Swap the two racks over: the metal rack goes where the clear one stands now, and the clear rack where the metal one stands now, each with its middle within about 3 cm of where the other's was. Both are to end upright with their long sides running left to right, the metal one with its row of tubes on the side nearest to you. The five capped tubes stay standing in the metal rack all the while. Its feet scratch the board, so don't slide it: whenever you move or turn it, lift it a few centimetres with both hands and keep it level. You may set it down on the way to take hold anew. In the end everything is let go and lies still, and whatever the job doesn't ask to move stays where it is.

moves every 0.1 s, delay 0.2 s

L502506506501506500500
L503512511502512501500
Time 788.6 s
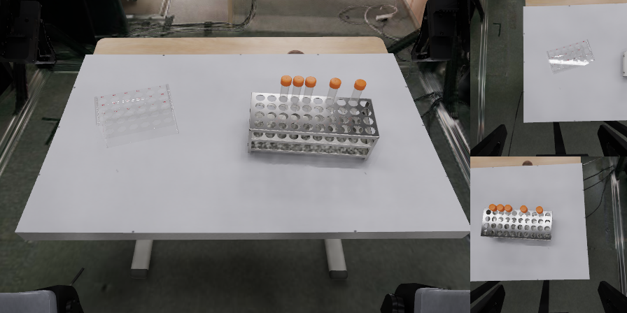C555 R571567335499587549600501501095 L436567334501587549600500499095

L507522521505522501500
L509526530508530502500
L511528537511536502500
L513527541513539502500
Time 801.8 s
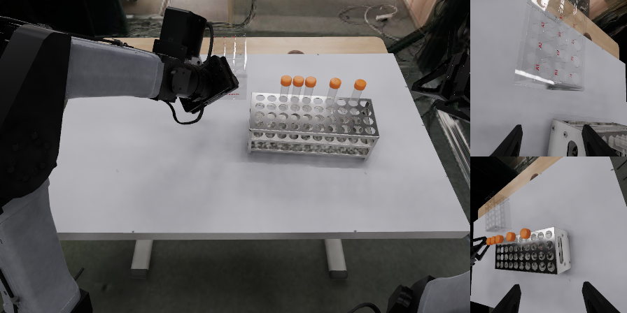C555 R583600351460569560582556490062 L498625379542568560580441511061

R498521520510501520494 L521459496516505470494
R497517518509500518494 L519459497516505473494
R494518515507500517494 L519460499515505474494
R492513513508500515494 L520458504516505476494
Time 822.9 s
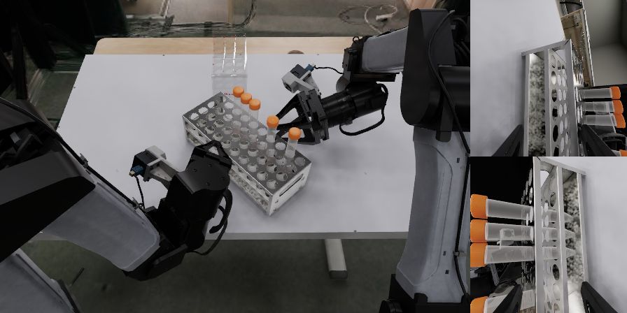C555 R522626352408535482530592526060 L494629341515535593534410528060

R494503498500498498500 L518495500499511493500
R495502498 L515495501500509494500
R494502498500498498500 L513494503500510494500
R494503497500498498500 L513494504500510493500
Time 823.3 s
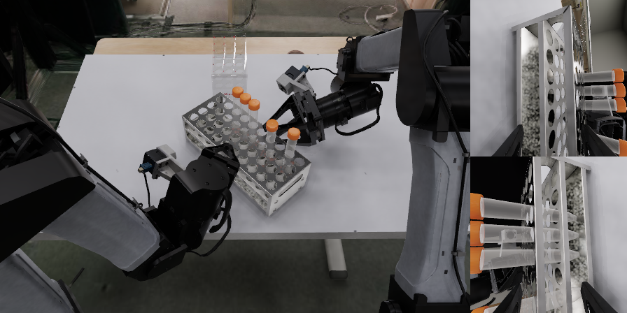C555 R520626351409535480530592525060 L499629340526537589533410528060

R493502496500497498500 L509493506500509494500
R493502496500497498500 L506493507501507495500
R495502497 L505493506502504496500
R497502498 L505492505502503496500
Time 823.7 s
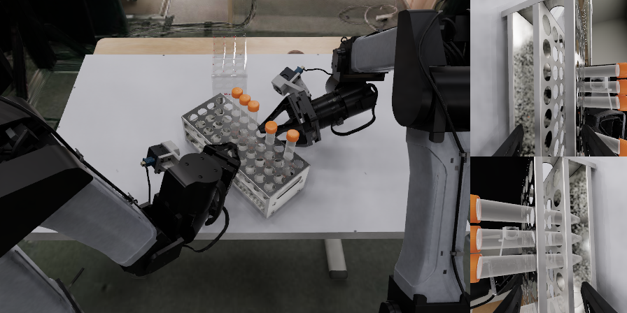C555 R518626351409535478530592524060 L501630341534538586532409527060

R499502499 L505492504502502496500
R500502500 L504493504502501497500
R500502500 L503493504503500497500
R500502500 L503493504503500497500
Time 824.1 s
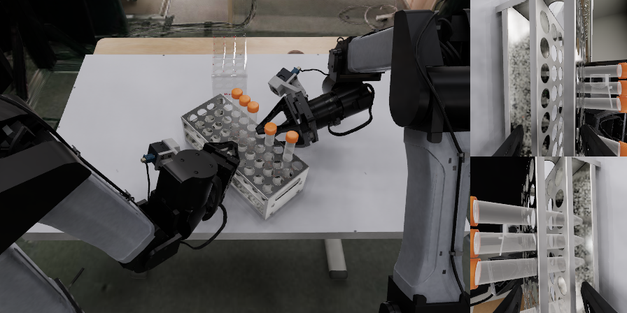C555 R517626350409535477530592524060 L501630341537538585531409527060

R500502500 L502494503502500498500
L501496502
L500498501
hold
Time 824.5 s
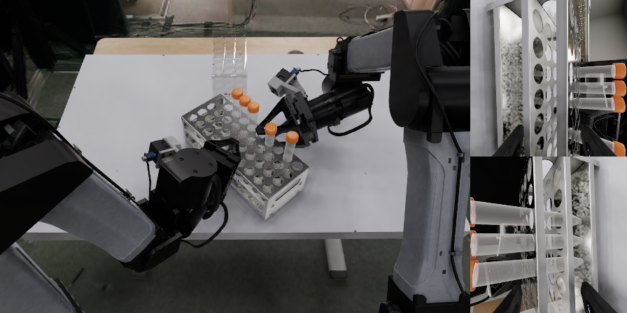C555 R517627350410536477531592524060 L502628342538536585530408526060

hold
hold
hold
R499497499500500501500 L498500498501496501500
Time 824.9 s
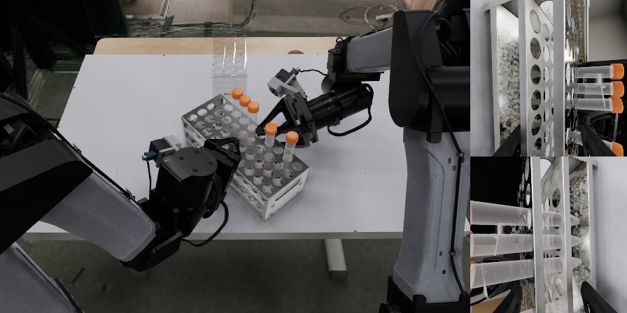C555 R517627350410537477531592525060 L502628342538536585529408525060

R497496499499500502500 L495499496502492502500
R496496498 L498500498501496501500
R495497497499499501500 L500500500500501499500
R496497498
R497497499
R499497499 L502502498
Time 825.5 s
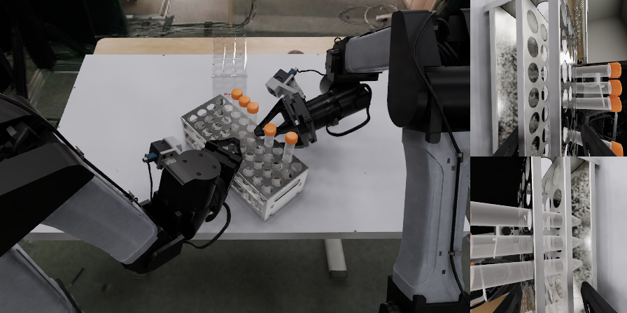C555 R516627349410537476531592525060 L502627342536535586530408524060

R499497500 L501503498
R499497500 L500503498
R499497500 L500503498
R499497500 L499504498
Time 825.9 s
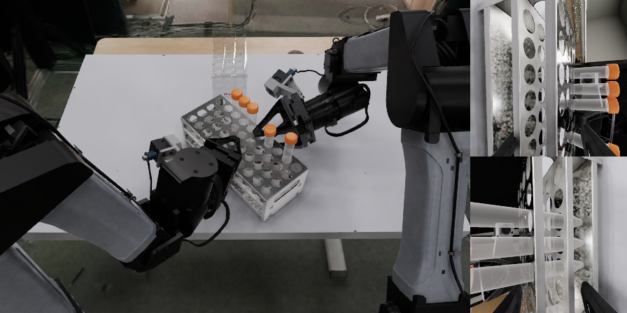C555 R516627349411537475531592525060 L503627342538534586529407524060

R499497500 L499503499
R499497500 L499503499
R499497500 L499502499
R500497500 L499502499
R500497501
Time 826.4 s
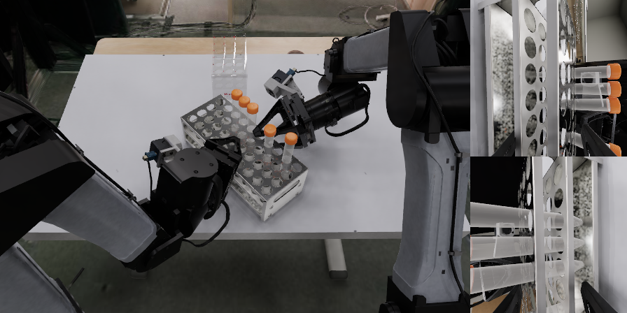C555 R516627349411537475531592525060 L503627342538534586529407524060

R500498501
hold
hold
hold
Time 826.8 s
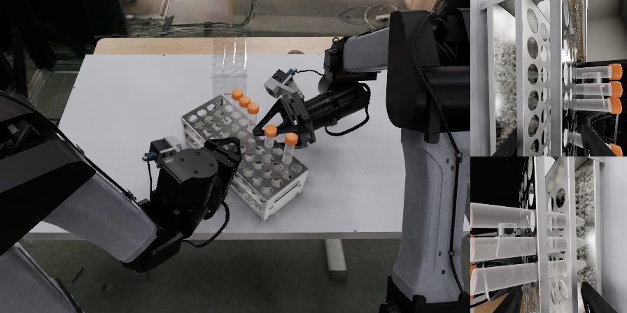C555 R516627349410536475531592524060 L502628342538535586529407524060

hold
R500499501501500500495 L500499500500500500495
R500499501501500500495 L500499500500500500495
R500498501501500500494 L500498500500500500494
R500498501501500500494 L500498500500500500494
R500497500501500500494 L500497500500500500494
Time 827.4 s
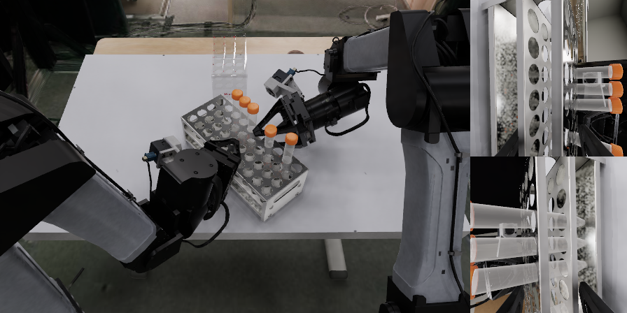C555 R516627349410536475531592524056 L502628342538535586529408524056

R500497500501500500494 L500496500500500500494
R500488500501500500494 L500488500500500500494
R500480500501500500494 L500479500500500500494
R500464500501502500494 L500462501500501499494
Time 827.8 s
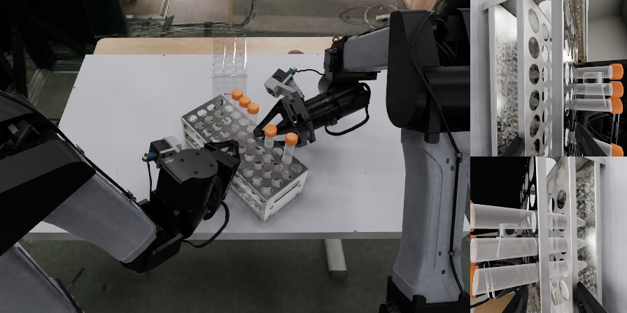C555 R515626349410536475531592524047 L502628342538535586530408525047

R500449499501503500494 L501450503501502499494
R499453498501508500494 L501459505500507499494
R499466497501512500494 L500474506500512500494
R498485495499515501495 L500491505499516501494
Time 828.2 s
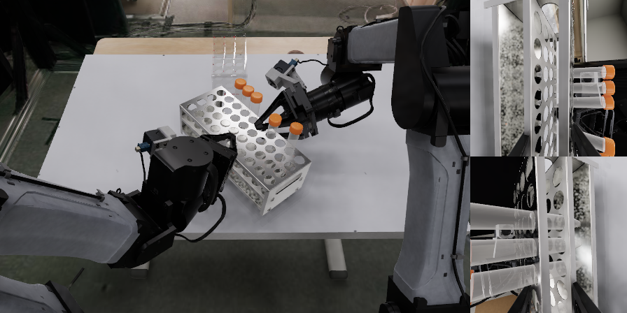C555 R515619349410537477531592524041 L501618341539534585529407524040

R496495495497515502495 L499500504498516502495
R494496496498514502507 L497500504499515502495
R492493497500513502500 L496499505500514502507
R492492498501514502500 L496497505501514502500
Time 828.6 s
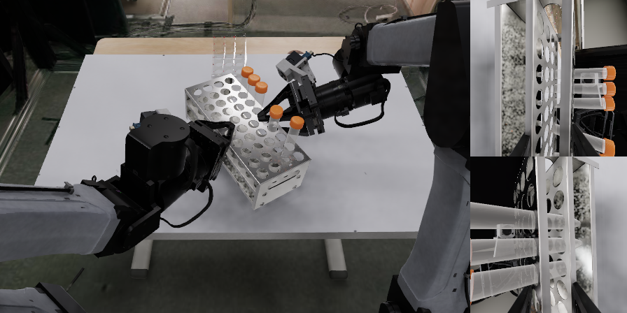C555 R516615348408538490536591519041 L501614342552534579530407521039

R491492499501514502500 L496497505501514502500
R491492500501514502500 L497497506501514502500
R491492501502515502500 L497497508502515502500
R491491502503516502500 L497496509502517502500
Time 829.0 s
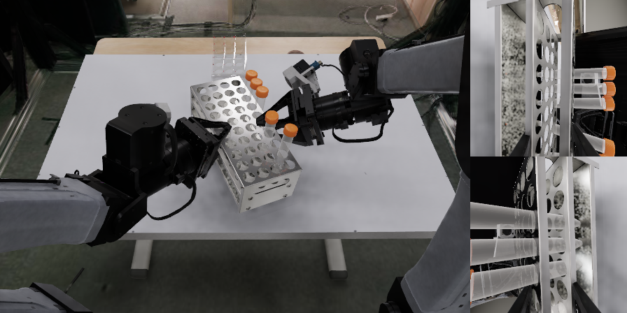C555 R516615346408539504539591512041 L500615343563535570532407517039

R490490502504517502500 L497495509503518502500
R489489503505518502500 L497494510504519502500
R489488503506519502500 L497493510505520502500
R489488503507520502500 L497492510506521501500
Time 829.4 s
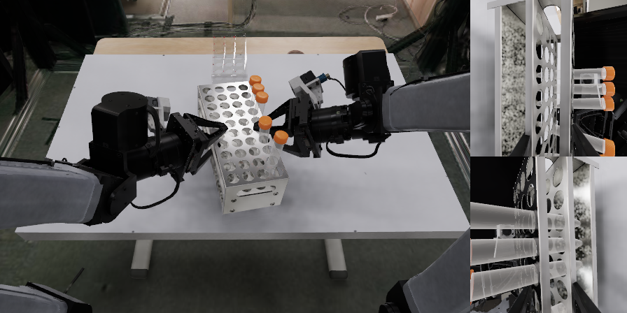C555 R515617344410540518541591502041 L498617344574536557534407514039

R489487504508521502500 L498491510506522501500
R489486504509521502500 L498490510507522501500
R489486505509521502500 L499489510507522501500
R489486504510521502500 L500489509508522500500
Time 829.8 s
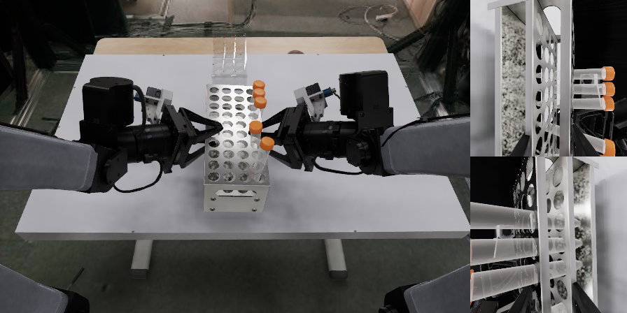C555 R513618342416542535542590491041 L496618345584536540535407509039

R489487503509522502500 L500489508507523500500
R491488503509521501500 L500490507507522500500
R491488502509520501500 L501489505507521500500
R492489501508517501500 L501490503506519500500
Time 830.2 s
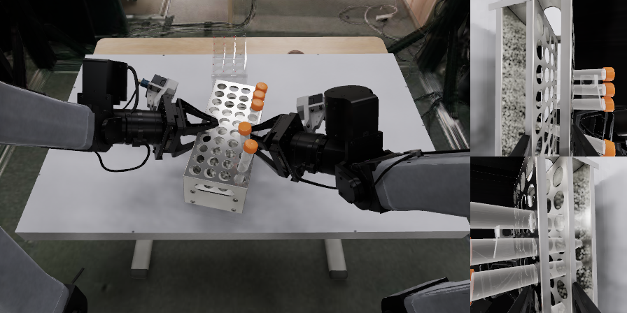C555 R510618342427543553540590484041 L495618348591534523535406501039

R493490500508516501500 L501492501505518500500
R493491500507515501500 L502493499505517500500
R493491499507514501500 L501493498505517500500
R493491499507513501500 L501493497504517499500
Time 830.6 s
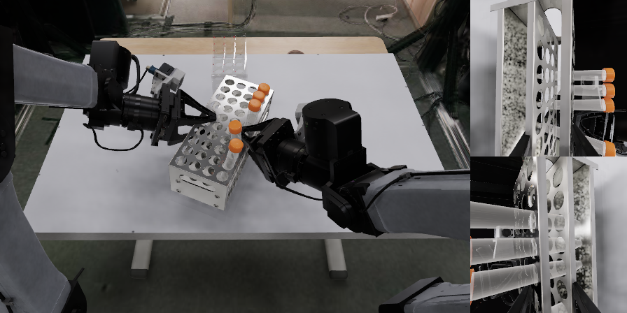C555 R508617342438542566538590478041 L494618351594534508534406494039

R494491499507513501500 L502493496504517499500
R493492498507513501500 L501493495504517499500
R493492498507513501500 L500493494503517499500
R492500498506513501500 L500502494503517500500
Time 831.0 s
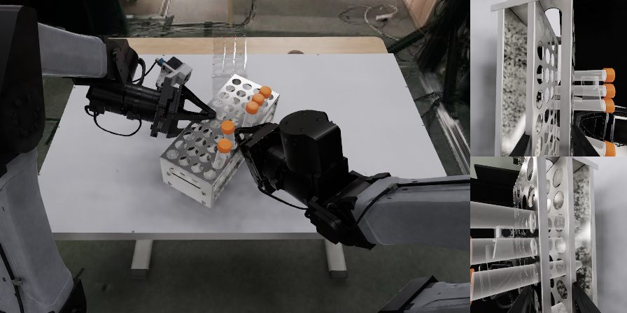C555 R506617341449542575536590474041 L494618352594533494532406488039

R492508499506513501500 L499509494503516500500
R493512500506509501500 L499514494502512500500
R496511501506506502500 L500513494503509500500
R498507502507503502500 L502509494503506500500
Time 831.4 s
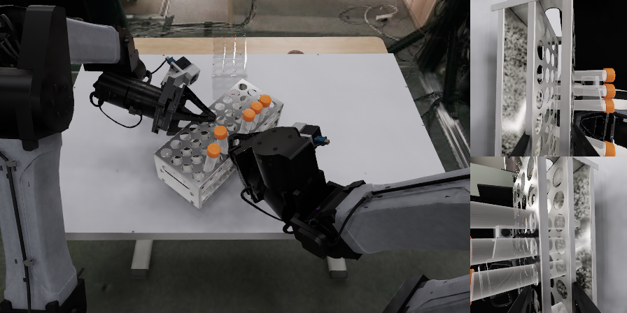C555 R504621340461542582533589470041 L494621353593532481529406482039

R500502503507502503500 L503504495503505500500
R500500503506501502500 L503503495502504500500
R501500503506501502500 L504503494501504499500
R501501502505501502500 L504504494501504499500
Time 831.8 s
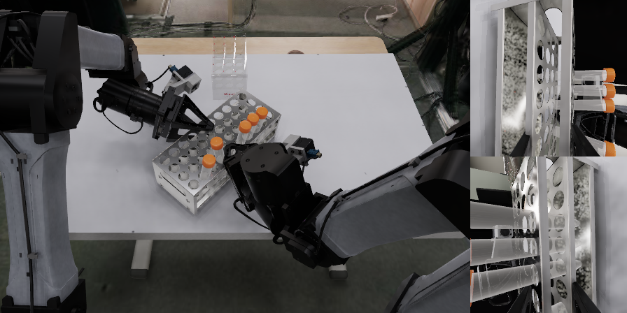C555 R503626340462542583532590470041 L493626353592533479529406480039

R502504502505501501500 L505507493500504500500
R503507501503501500500 L505510492500504500500
R503508500 L505511492500504500500
R503508499 L505511491499505501500
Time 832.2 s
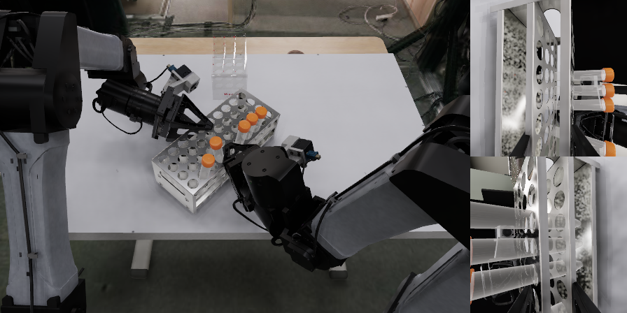C555 R503626341462538584530591472041 L492626354592532480528406479039

R503508498 L506511490499505501500
R504508497 L506511489499505502500
R504507497 L506511489499505502500
R504508497 L506511489499505502500
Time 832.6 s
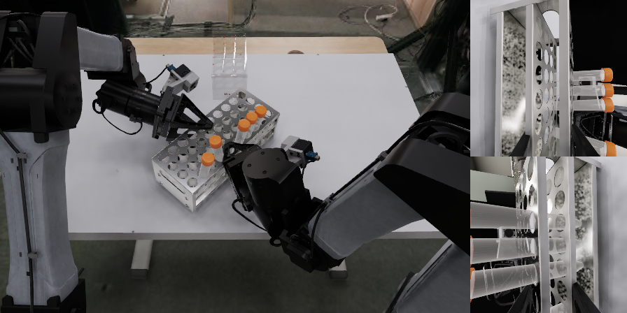C555 R503627341462536585529592473041 L492626354593531481527406478039

R504507497 L506511489499505502500
R504508497 L506511489499505502500
R504508497 L506511489499505502500
R506498502503503500524 L503497498499501498524
R508487507506506503524 L500484506500497495524
R510486507507509503516 L499482506498496495516
R510484506507510503500 L498482506497496495500
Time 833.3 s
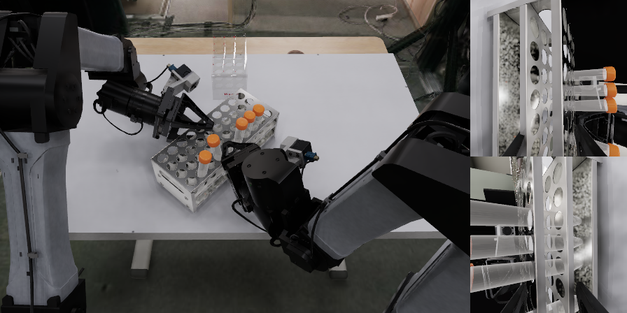C555 R502627341461537584529592473057 L493627354593532480527407476055

R515484502509516501500 L493482507498494495500
R519484498510522500500 L487482509498493494500
R526485497510526499500 L482482510499492494500
R534486498510528498500 L480483510499492495500
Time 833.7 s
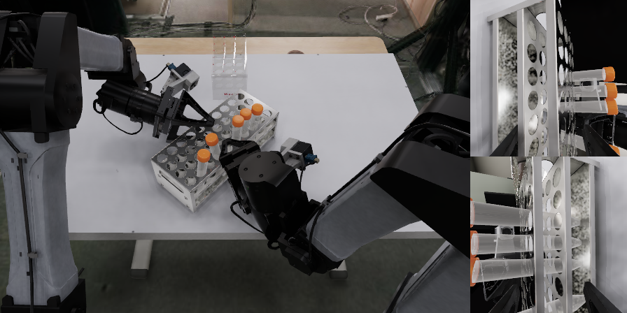C555 R503627340465536586530592474065 L492627355593532482527407475063

R543488502510530497500 L479483509499492495500
R548488504510531496500 L479483509499492495500
R551484502508521497500 L473479509498490496500
R552481499507511499500 L468475510498489496500
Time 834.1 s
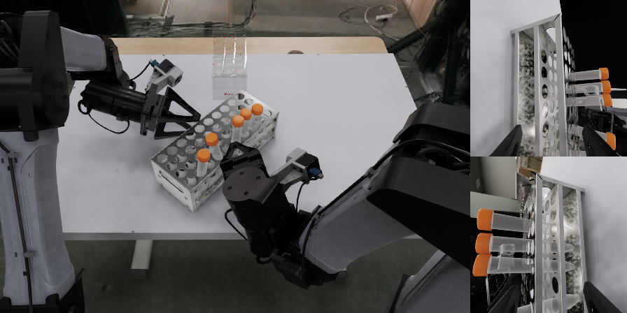C555 R507626339483533593530591474065 L485627358594531489528408474063

R547480508506498500495 L466475498498483497495
R539482522506489501495 L466475487499478498495
R525484530506480501494 L467476478500475499494
R515482530506473501494 L467476485504473500495
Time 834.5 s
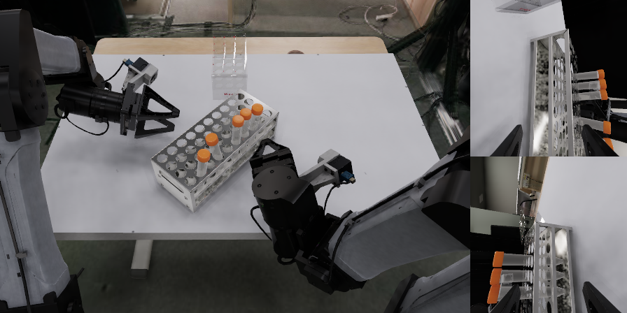C555 R522624340492532595531591472063 L474626359595532501531408478061

R507478529508468502494 L466482490505473501494
R504476528509466502494 L465486490504473500494
R501473530510465502494 L464487490504473501494
R501476530510465501494 L463488489504473502494
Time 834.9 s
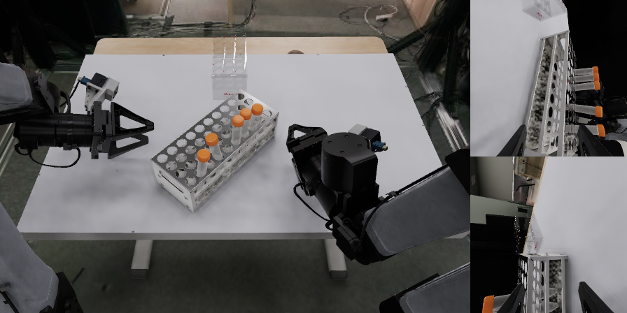C555 R534625351476535590534590474055 L464623349590534527539409485053

R501482526508465499494 L462489487503473502494
R501488522506466498494 L461490487503473503494
R497491518506467498494 L463491486503474503494
R494494515505468498494 L466492484503474503495
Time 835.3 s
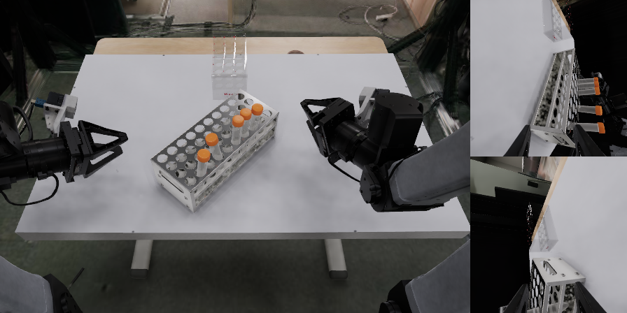C555 R539619363450530581537592488046 L453622342577536552545411495045

R488499511504469498494 L474493486503474502495
R484501509504470498494 L480493488503474502500
R481504507504471498500 L490494492503474502500
R481506506503472498500 L495493496503472503500
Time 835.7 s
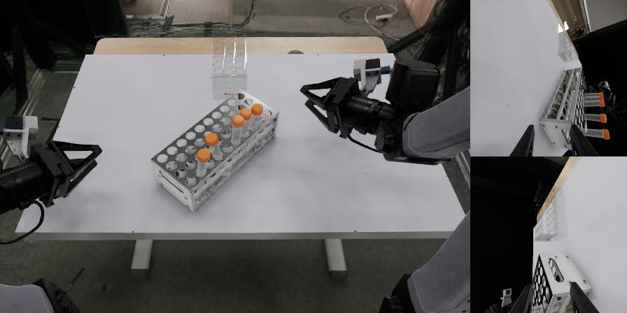C555 R537617370427529562538593502038 L444621335559537572549413505038

R481507506503473498500 L501493499503471503500
R481508505503473498500 L503492501502471503500
R484509501502478499500 L498493502500472501500
R486511496501482499500 L492496502497473500500
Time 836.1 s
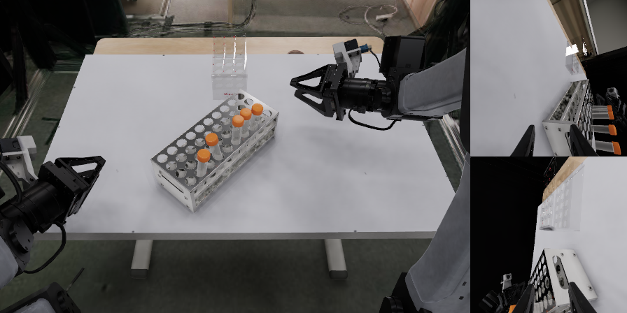C555 R533617375413528540536592514036 L447622330539538584553416514037

R489511493500486499500 L490502500493475499500
R491510497500488499500 L492509496490476498500
R489510500501486499500 L495511494491473499500
R486512500501484499500 L497509493493468501500
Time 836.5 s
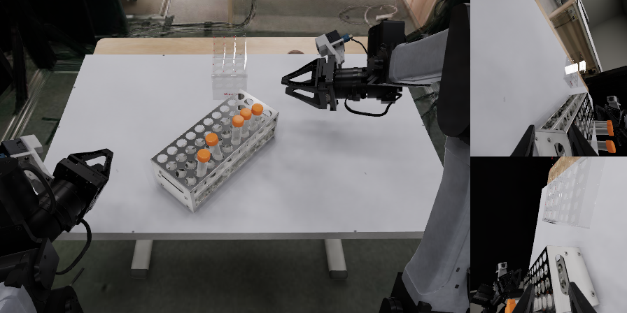C555 R529618376407529523534592521036 L450618331522537590554418520037

R484514497500483499500 L495508492497464502500
R483515490498483500500 L486506492501459503500
R485515486497485500500 L481501496507458503500
R486515484497487500500 L484495499513460502500
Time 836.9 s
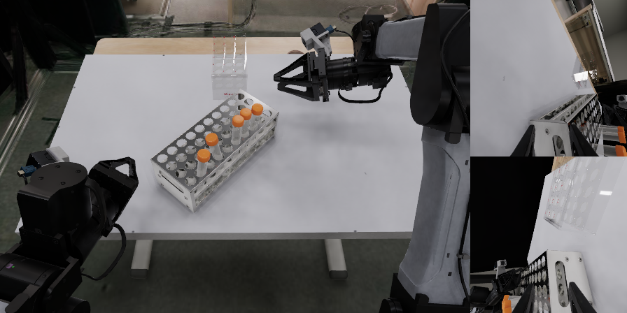C555 R525619380405530510531591528036 L459622328509544589552422534037

R491512485497491500500 L490486504518466498500
R495509489497495500500 L495479507520473494500
R499507493 L499474509521479491500
R501507497 L501473510519484490500
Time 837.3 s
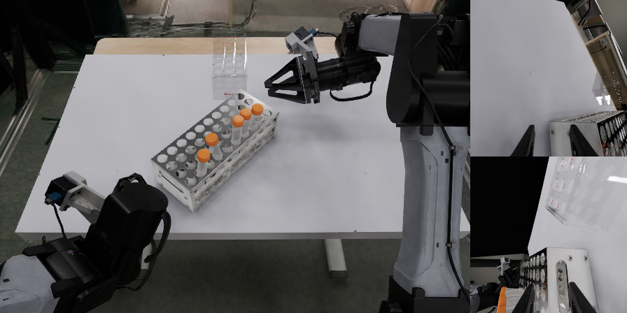C555 R521621377405530498528591530036 L459629325481544588551428547037

R501508499 L503479508514488492500
R501508500 L504483507510491493500
R501508501 L506487507508493494500
R501506501 L506490507506495495500
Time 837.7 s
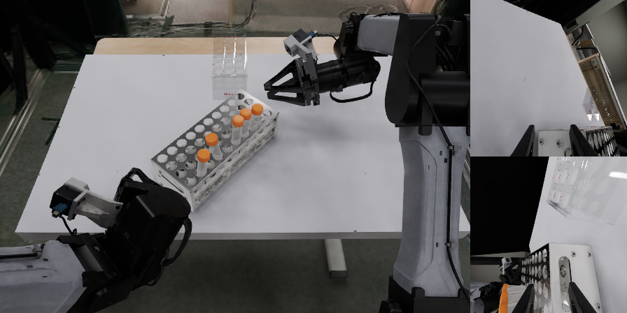C555 R520621375405529496527592529036 L460627327472535590542421544037

R501503501 L506493506505495495500
L506492505505496496500
L504491504505496496500
L501491503504496497500
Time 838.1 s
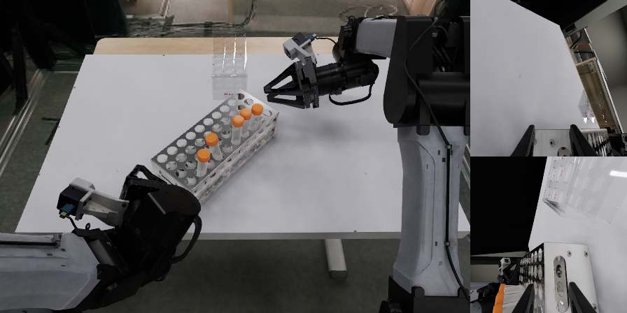C555 R520623375405529495527592528036 L462627328471533590539418543037

L500491503504496498500
L500491503503497499500
L500492503503497499500
L499493502502498499500
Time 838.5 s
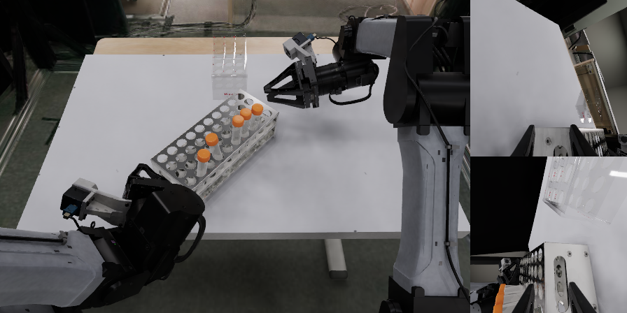C555 R520623375405529495527592528036 L462626329471532590537417542037

L499496500
L498499499
L499500500
hold
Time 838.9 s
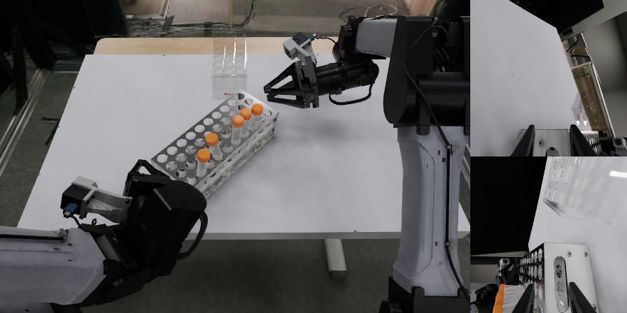C555 R520623375405529495527592529036 L463624330469530590535415540037

hold
R496501498 L510501501500504497500
R492501497500498499500 L520501502500508493500
R489502495499497499500 L526500503500511491500
R486501492498496499500 L529499503500512490500
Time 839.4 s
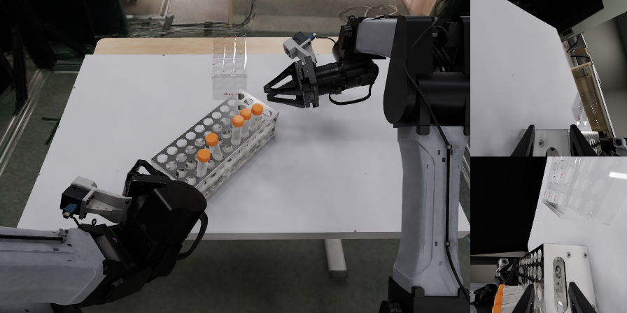C555 R520623376405530496527592530036 L463624329470530590535415540037

R486501492498496499500 L529499503500513490500
R488501492497497499500 L528499502499512490500
R492501494497498499500 L523499502499510492500
R493501494497498499500 L521500502499510493500
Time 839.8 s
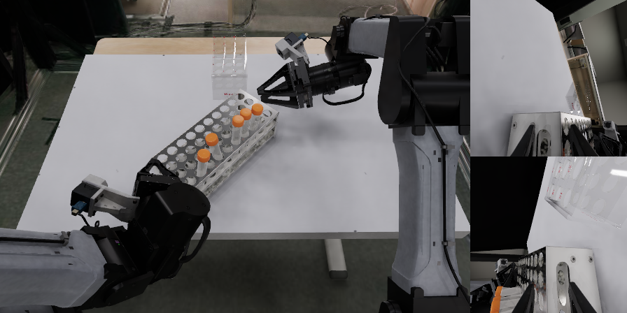C555 R517623375405531493527591531036 L469624330480532593532413537037

R493501494497499499500 L520500503499510493500
R493500494497499500500 L517500503499509494500
R492500494496499500500 L516500504498509495500
R492500493496498500500 L516501504498510496500
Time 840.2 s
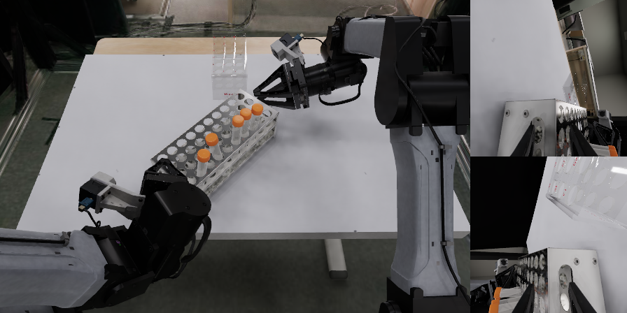C555 R515624374405531491527591531036 L473624330488533593530411536037

R493500494497499500500 L514500504499509497500
R493500494497499500500 L511499504499507498500
R493500494496499500500 L507500504499506499500
R494500494497499500500 L505500503499504499500
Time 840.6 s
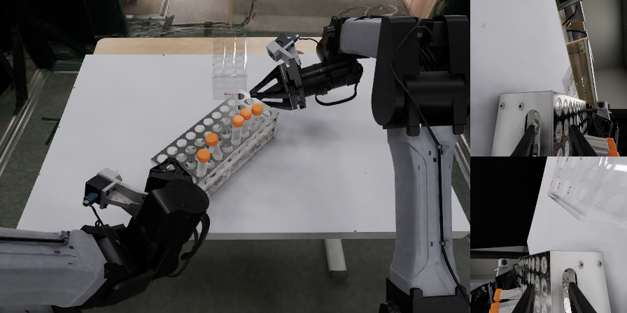C555 R513624373406531490527591531036 L476624331494535593530411535037

R495500495497499500500 L505500503500504499500
R497500495497499500500 L506499502500504498500
R498500496497500500500 L506499502500503498500
R498500496 L505500501500503498500
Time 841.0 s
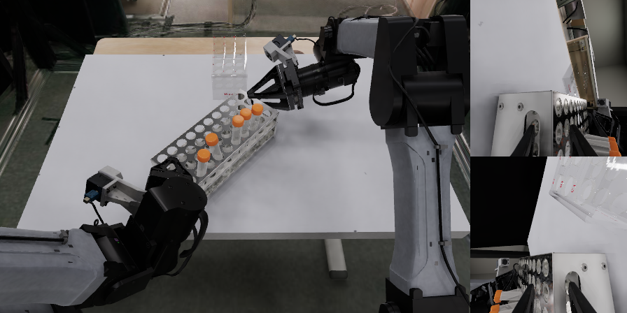C555 R512624373406531489527591531036 L476625331495536593531412536037

R498500496 L505499501500503498500
R498500496 L504499501
R498500496 L502500501
R499500497
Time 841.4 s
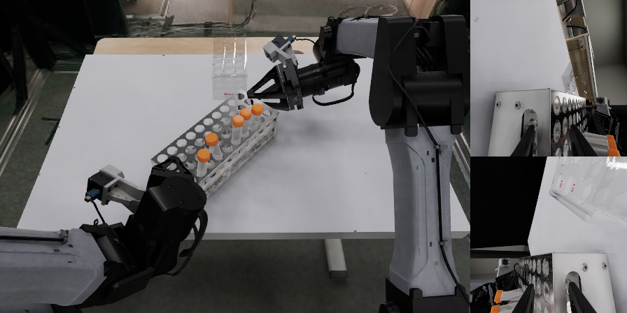C555 R512624373406531489527592530036 L477624332497536593531412535037

R500499498
R500498500
R500497500 L499502499
R500497500 L499502499
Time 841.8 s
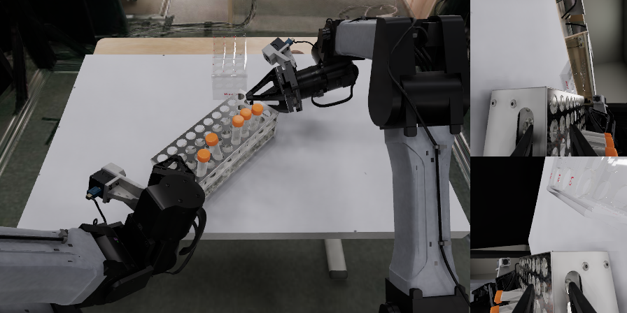C555 R512624372406531488527592528036 L478624332499536593530411535037

R500497500 L498502499
R500497500 L498502499
R500496501 L498502499
R500496501 L498502499
R500496501
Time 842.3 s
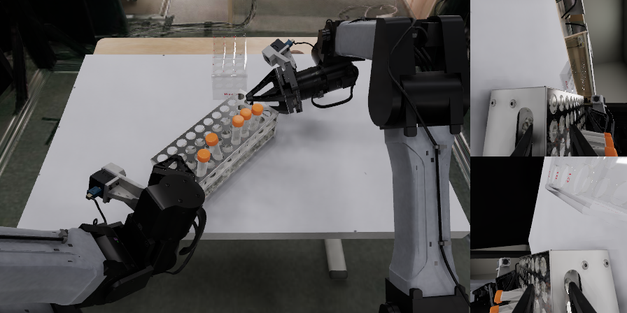C555 R512625371406531488527592527036 L478624332499536593530411535037

R500496501
R500497501
R500497501
hold
hold
